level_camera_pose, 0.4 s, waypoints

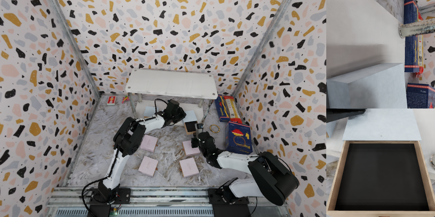R 216 784 444, -14 50 85, 99 -1 17, 9. L 159 757 582, 68 52 52, 60 -80 2, 5. Camera 870, 1 77 64, 100 -2 0
R554696361486550585599499517009 L540689396568552552560420502005

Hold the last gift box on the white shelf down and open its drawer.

R555697358486551585599499516024 L538697394566557548563422505005
